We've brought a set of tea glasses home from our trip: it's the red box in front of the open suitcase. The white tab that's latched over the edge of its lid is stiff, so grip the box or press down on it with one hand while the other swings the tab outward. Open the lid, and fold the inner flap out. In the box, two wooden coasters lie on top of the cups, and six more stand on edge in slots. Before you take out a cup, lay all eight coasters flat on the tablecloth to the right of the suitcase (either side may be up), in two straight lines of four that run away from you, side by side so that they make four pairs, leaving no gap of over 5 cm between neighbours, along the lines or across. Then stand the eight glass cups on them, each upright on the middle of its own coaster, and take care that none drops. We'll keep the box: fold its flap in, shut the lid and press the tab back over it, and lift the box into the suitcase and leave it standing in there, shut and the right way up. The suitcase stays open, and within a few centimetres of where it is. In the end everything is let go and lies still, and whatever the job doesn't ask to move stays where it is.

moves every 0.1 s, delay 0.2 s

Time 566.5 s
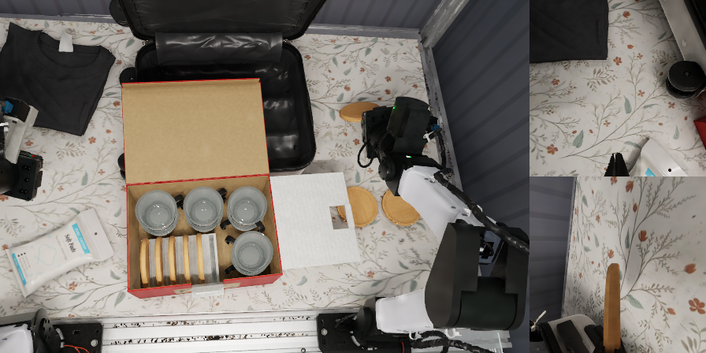C568 R581697363501563578523576439007 L422679319513583554597500478000

R524477550519507508494
R524477550519507508494
R524477549519507508494
R524478549518507507494
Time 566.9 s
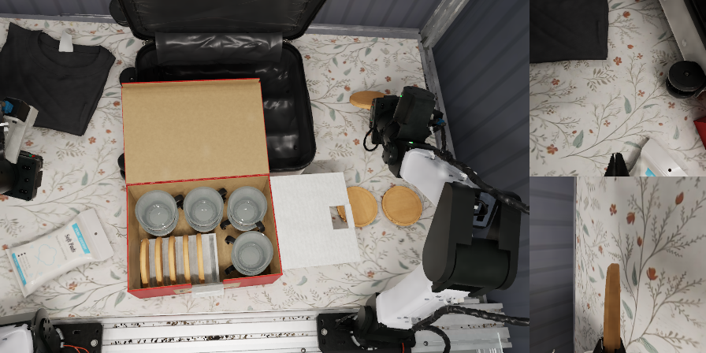C568 R589702374505560580512579440007 L422679319513583554597500478000

R525478549518508507494
R524481547517508506494
R522483543517507506494
R516480534516505504494
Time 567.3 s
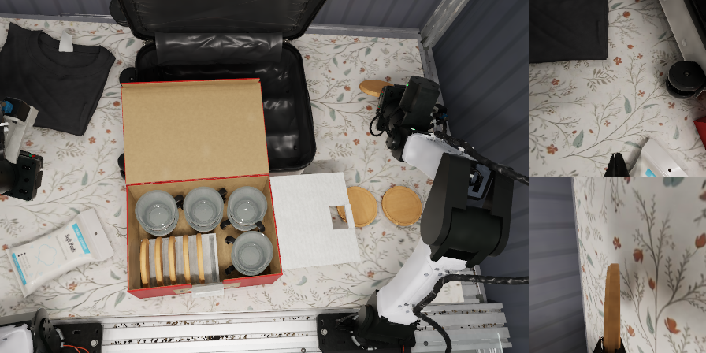C568 R596707384509557581500582442007 L422679319513583554597500478000

R511482528515503502494
R507481525514502500494
R506485523513501499494
R506487520512500499494
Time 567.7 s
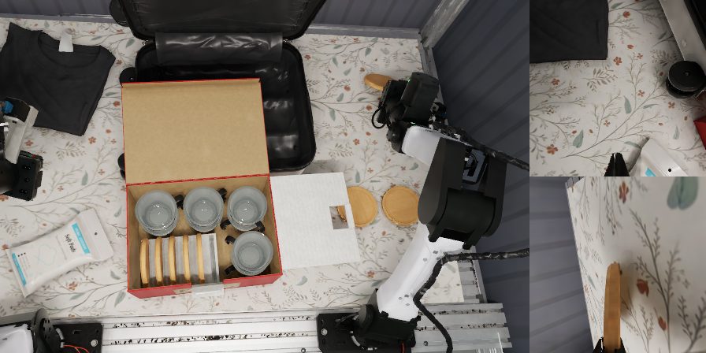C568 R601711391511555583493583445007 L422679319513583554597500478000

R505490517510500499494
R504489514509500499494
R503492512508500500494
R502494509507500500494
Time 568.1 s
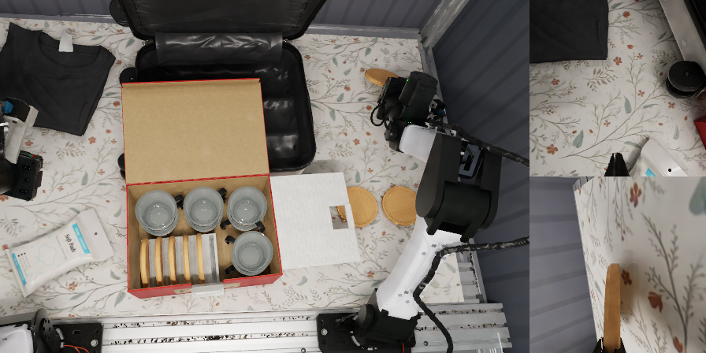C568 R601712394512551585493586449007 L422679319513583554597500478000

R502497509506499500494
R502499508505499500494
R502500507505499500494
R501499506504499500494
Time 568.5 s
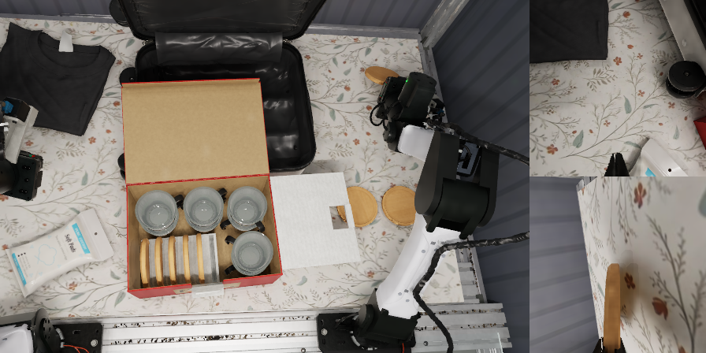C568 R602712396512549586493587451007 L422679319513583554597500478000

R501499505503499500494
R501498504
R501499504
R501498504
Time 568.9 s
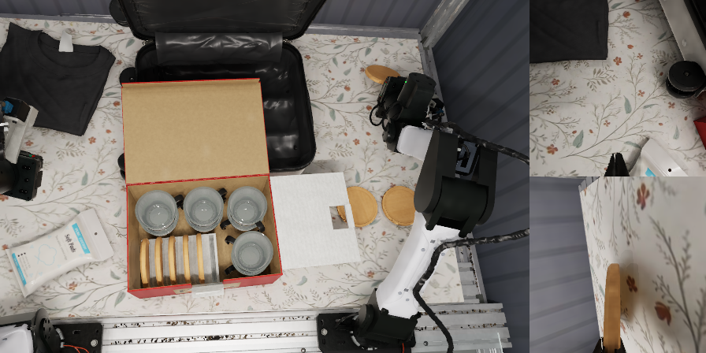C568 R602712396512548587493588453007 L422679319513583554597500478000

R501499504
R500498503
R500498502
R499498501
R499498501
R499498501
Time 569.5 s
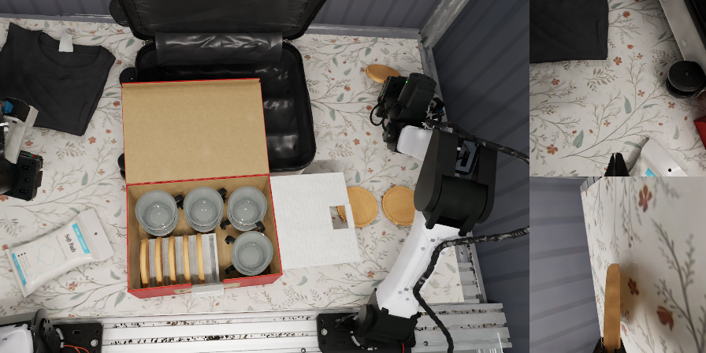C568 R602713397512547588493588454007 L422679319513583554597500478000

R499498501
R499498501
R499498501
R499498501
R499498501
R499498501
R499498501501500500539
R500498501501500500539
R500497501501500500527
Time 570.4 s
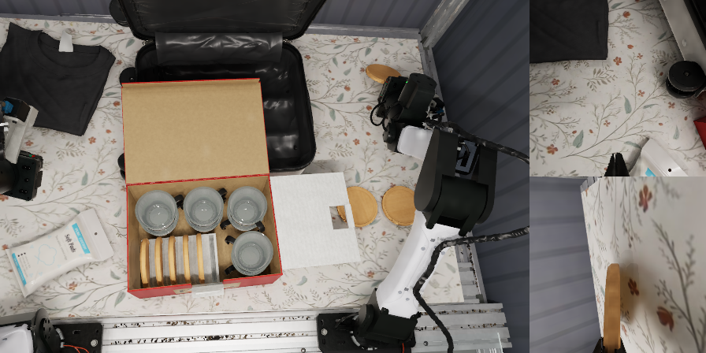C568 R602713397512547588493588454012 L422679319513583554597500478000

R501494501
R501493501
R501493501
R501493501
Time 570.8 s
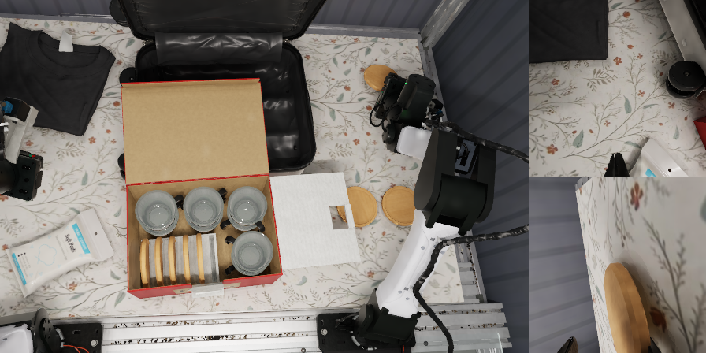C568 R602714397511548587493588453045 L422679319513583554597500478000

R500494501
R499494489
R497493477
R496481473
R497461479504500499500
R496450485504500499500
R494449485503500499500
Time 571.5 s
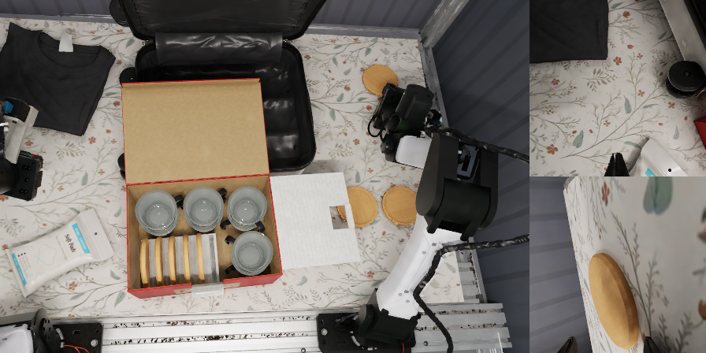C568 R601715390511549586493587451044 L422679319513583554597500478000

R485462479499496496500
R478476473494493494500
R471488468491490491500
R464491468491488490500
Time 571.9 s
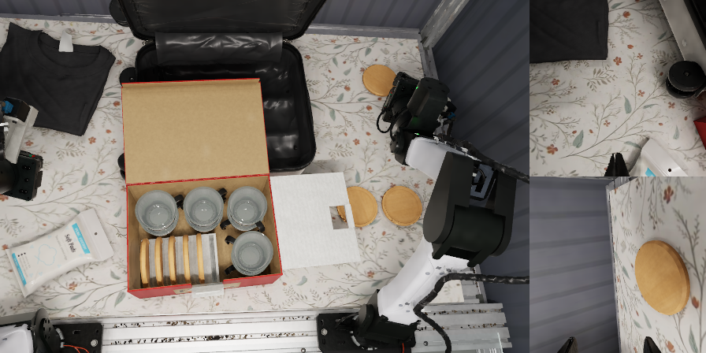C568 R600698386512543589495590457044 L422679319513583554597500478000

R462491467491487490500
R464490467492487490500
R465490467492488489500
R465491466492488489500
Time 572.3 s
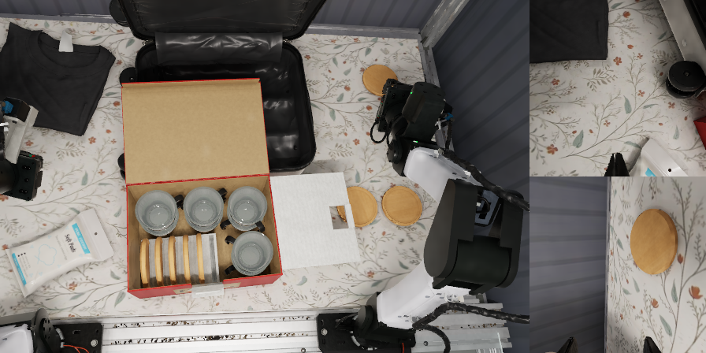C568 R590693377506548587508587452044 L422679319513583554597500478000

R465493466491488489500
R467495465490489489500
R469495465490489488500
R469497464490489488500
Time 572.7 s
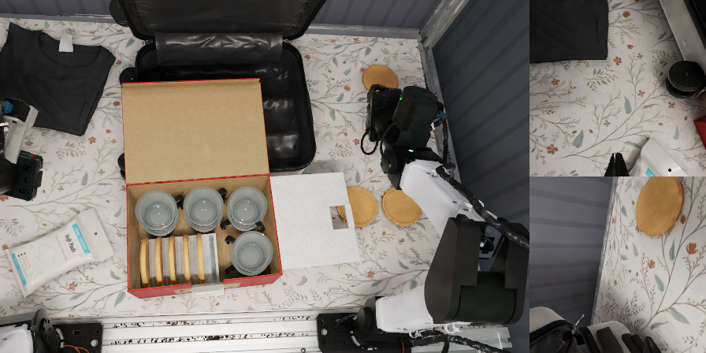C568 R579687368498551586522584450044 L422679319513583554597500478000

R470498463490490488500
R471499462490490488500
R472500462489490487500
R473500462489491487500
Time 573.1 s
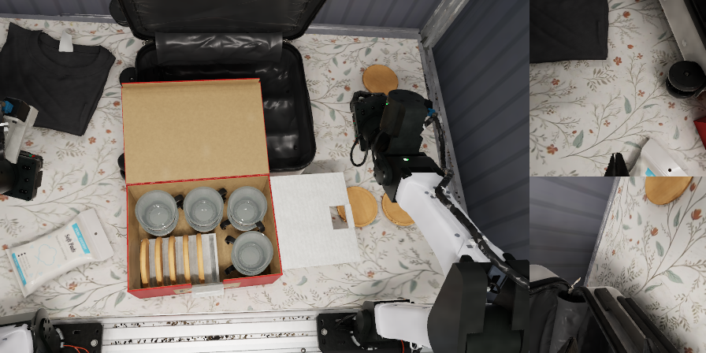C568 R568681359492555583537579451044 L422679319513583554597500478000

R474501462489491487500
R474498463490491487500
R475494464492491487500
R475492466493491486500
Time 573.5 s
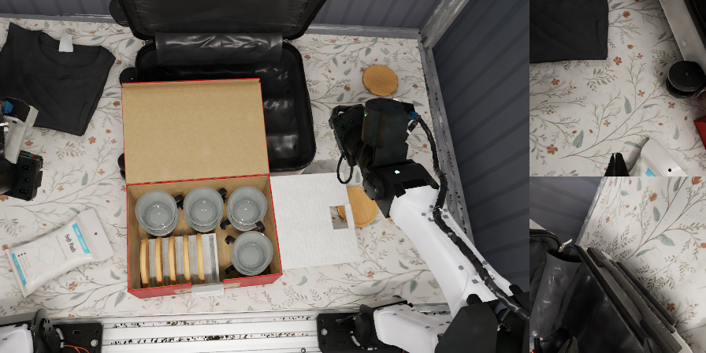C568 R557680349488563577551571451044 L422679319513583554597500478000

R475494466493491486500
R476496465493491486500
R477498465492490486500
R478499465493490486500
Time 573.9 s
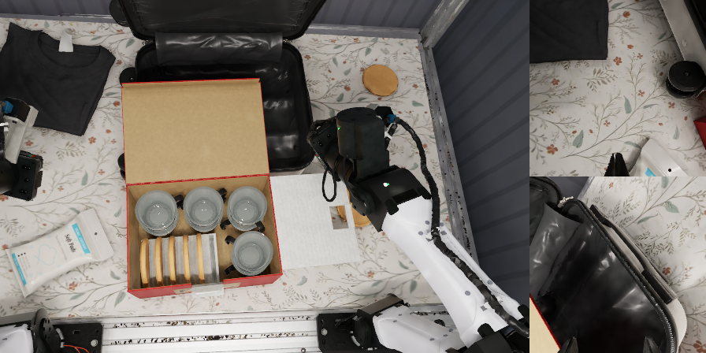C568 R545678339485568572564562455044 L422679319513583554597500478000

R479500465493490485500
R479502464493490485500
R480503465493491485500
R480505466493491485500
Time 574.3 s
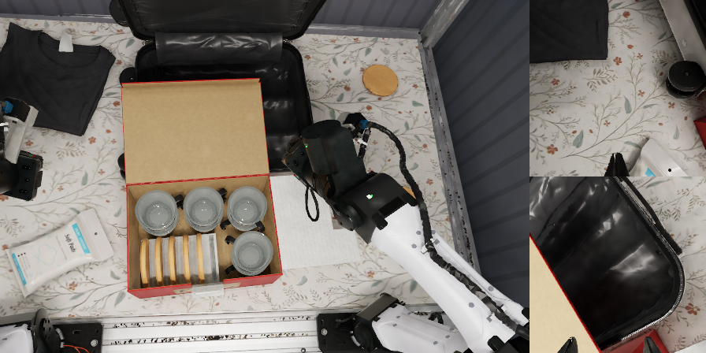C568 R534677328482574565577552462044 L422679319513583554597500478000

R481510467493492484500
R481513467493492484500
R482513467493492484500
R482511468494492485500
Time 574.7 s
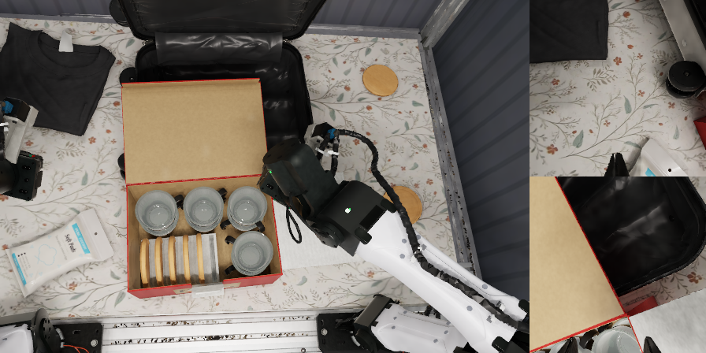C568 R524677317481579558587541473044 L422679319513583554597500478000

R482511469494492485500
R483511469494492485500
R483512469495492484500
R483511468495491484500
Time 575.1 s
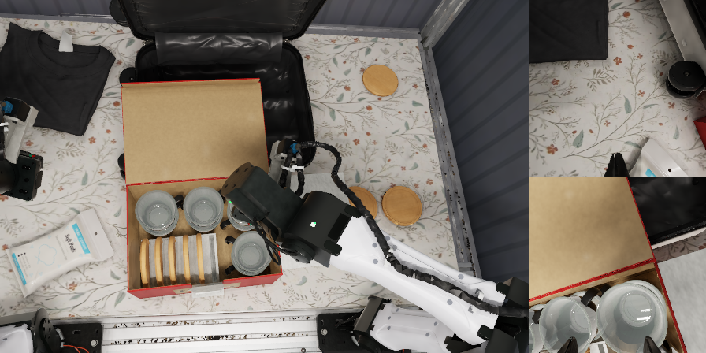C568 R513680307482584551594530484044 L422679319513583554597500478000

R483511468495491484500
R484511469495491484500
R487511472496492484500
R491511474496493485500
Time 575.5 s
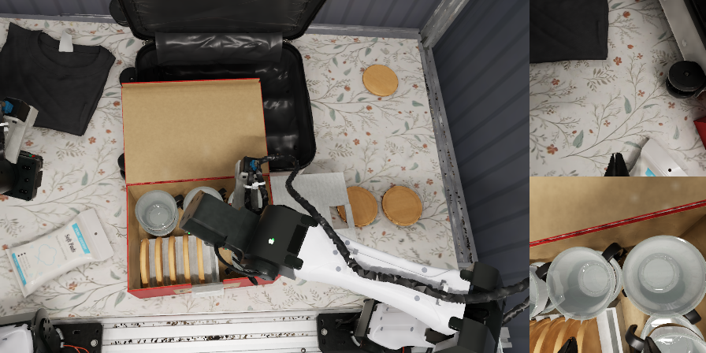C568 R503683297484589544598520496044 L422679319513583554597500478000

R495509478497494486500
R502507485498497488500
R504506487498498489500
R504506488498498490500
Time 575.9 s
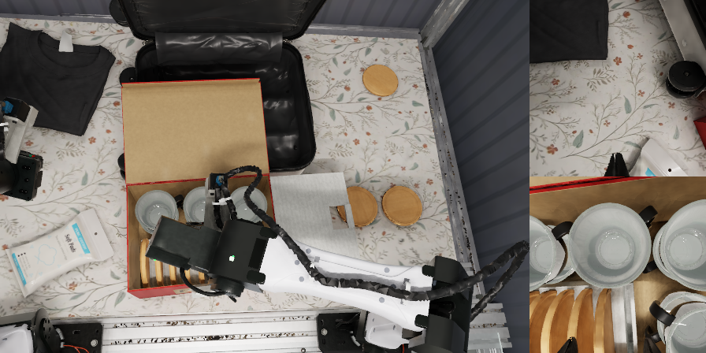C568 R495685289487591539599511506044 L422679319513583554597500478000

R503506488497497490500
R503507488497497491500
R505507489498498491500
R505506488498498491500
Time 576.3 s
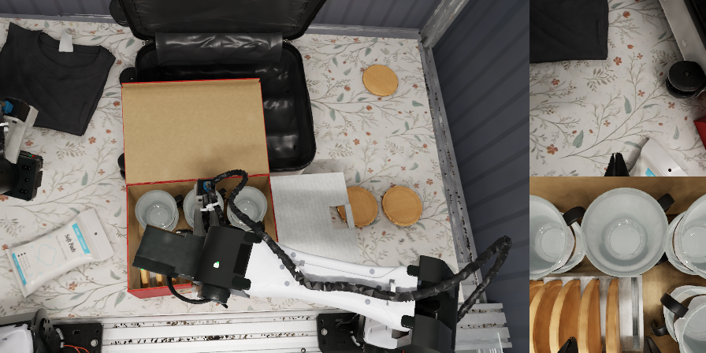C568 R493686287489592538599508509044 L422679319513583554597500478000

R505506488498498491500
R504506489498498491500
R507506492498498491500
R509505494498499492500
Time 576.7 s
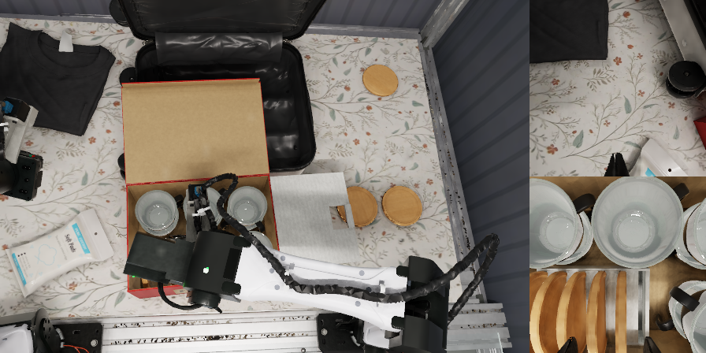C568 R491686285490592537599506511044 L422679319513583554597500478000

R511505495499500492500
R511504495499500492500
R511504496499500493500
R511504496499500493500
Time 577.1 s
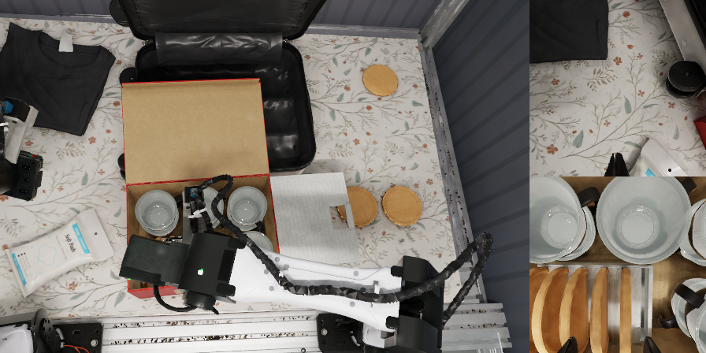C568 R490687284491593536599505512044 L422679319513583554597500478000

R510504496499500494500
R508503497500500495500
R505501498500500497500
R502500500
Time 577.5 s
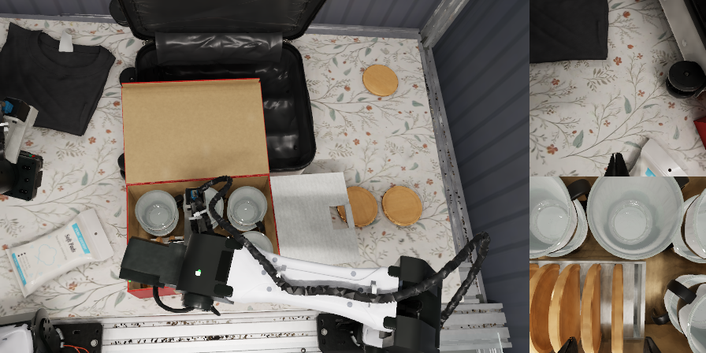C568 R492688283495594535599501513044 L422679319513583554597500478000

hold
hold
hold
hold
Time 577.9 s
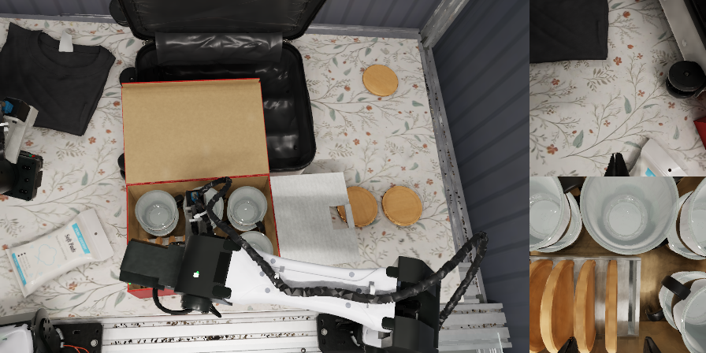C568 R493688282496594534599499513044 L422679319513583554597500478000

hold
R498502501501500500480
R497504500501499500480
R497507500501499500488
R497510501
R498513501
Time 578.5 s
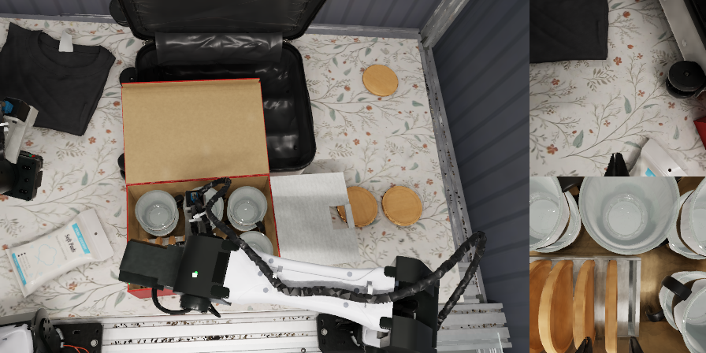C568 R493688282497594534599499513025 L422679319513583554597500478000

R500516501
R501514500
R501512500
R501512501
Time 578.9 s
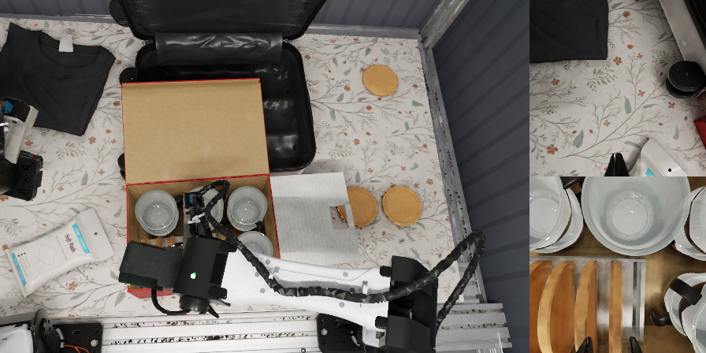C568 R492691282496594535599499513025 L422679319513583554597500478000

R502513501
R503514501
R502513501
R502509501
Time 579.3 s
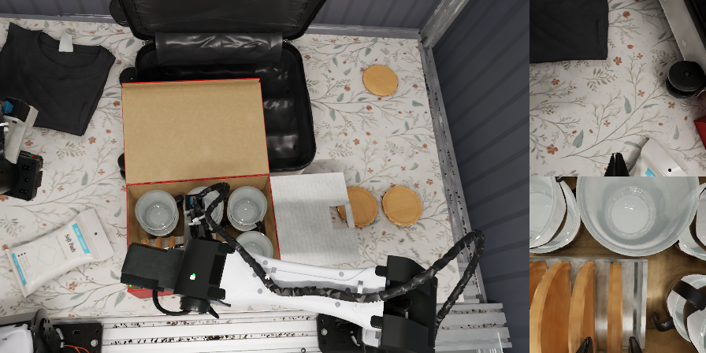C568 R492693282496594535599499513025 L422679319513583554597500478000

R501506501
R501504501
R502505501
R503505500
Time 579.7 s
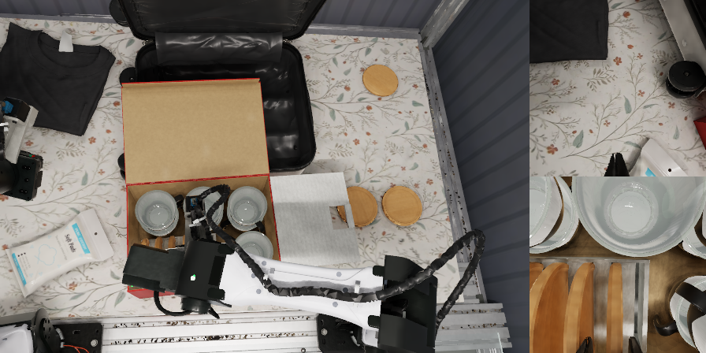C568 R492695282496594535599500513025 L422679319513583554597500478000

R503505500
R503503501
hold
hold
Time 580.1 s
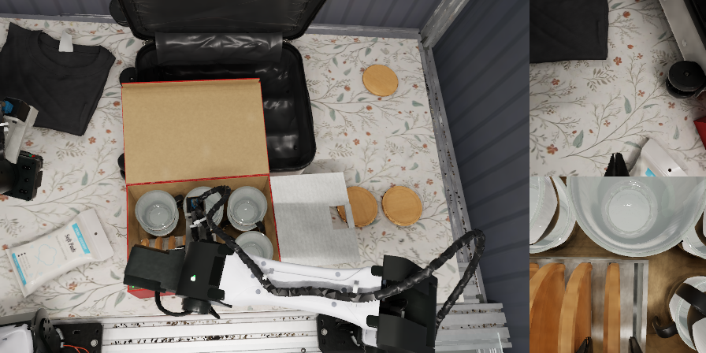C568 R493696282497594535599499513025 L422679319513583554597500478000

hold
hold
hold
hold
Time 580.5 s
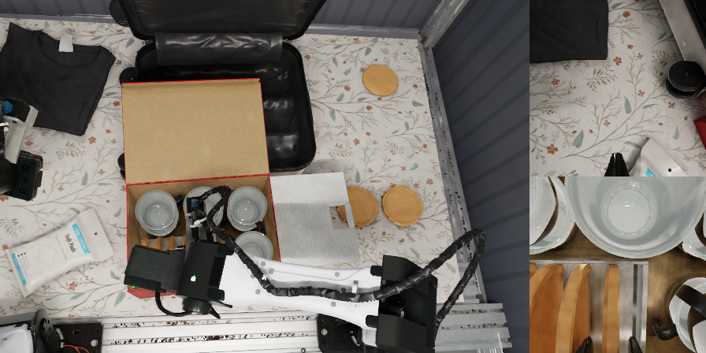C568 R493697282497594535599499513025 L422679319513583554597500478000

R500499500500500500475
R500499500500500501475
R500499500500500501491
R501499499500500500494
R501499499500500500494
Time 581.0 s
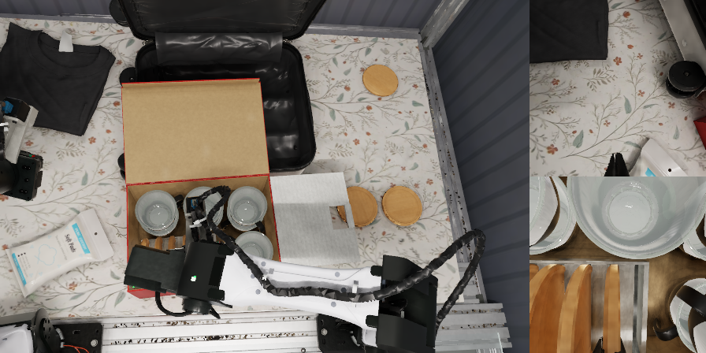C568 R492696283496593535599499514007 L422679319513583554597500478000

R501499499500500500494
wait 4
R501485500
R501471500
R505458502501500500494
R509451504503500500494
R516452507506500501494
R521455510509500500494
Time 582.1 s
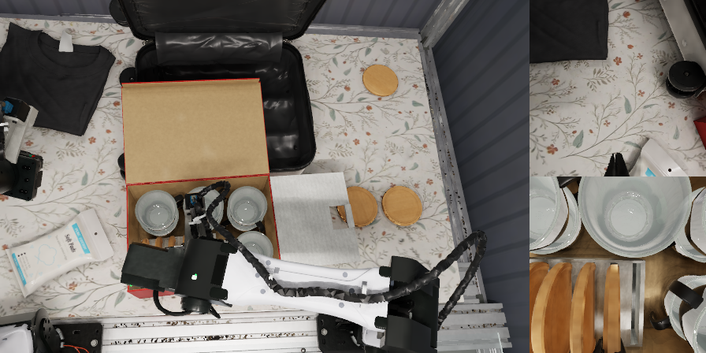C568 R493690283496593536599499514007 L422679319513583554597500478000

R523457513510500500494
R522457516511501500494
R522461522511503503494
R524466527511504504494
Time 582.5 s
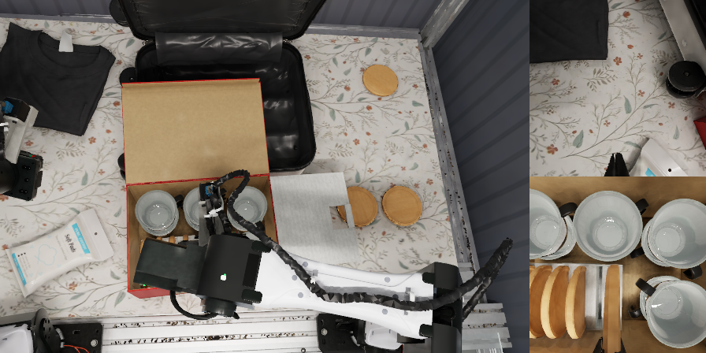C568 R499677284494590542599500514007 L422679319513583554597500478000

R526475534509508508494
R526484539507510509494
R524492540506511511494
R517493541506510513494
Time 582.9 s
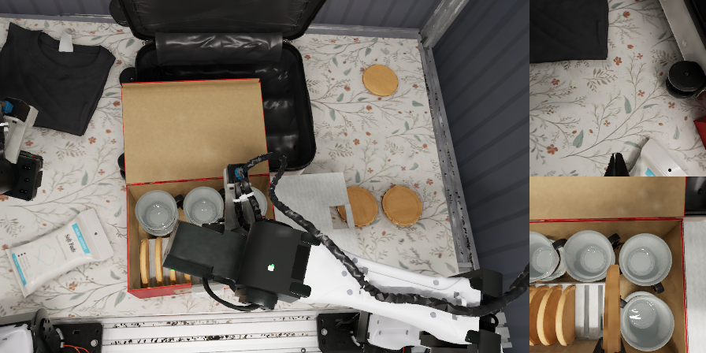C568 R507667291492586550600504509007 L422679319513583554597500478000

R514493541506509514494
R512491542506509516494
R510491541506508517494
R509492539505508518494
